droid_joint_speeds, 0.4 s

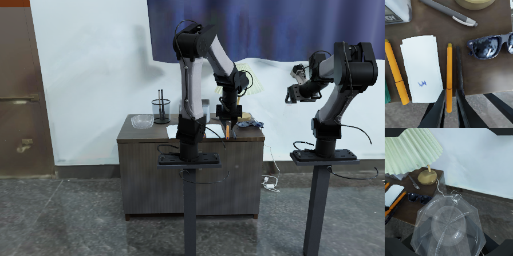R joints -7 49 25 -14 -17 -13, 285 -207 313, 78 21 -59, 26 -97 -1, 60. L joints -40 89 44 -26 -11 -30, 263 60 212, 38 -5 -92, -13 -99 0, 20. Camera -1026 257 691, 94 -4 -35, -4 -100 -1

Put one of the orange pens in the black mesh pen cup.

[0.00, 0.00, 0.00, 0.00, 0.00, 0.00, 0.47, 0.00, 0.06, -0.06, 0.12, 0.00, 0.00, 0.78]
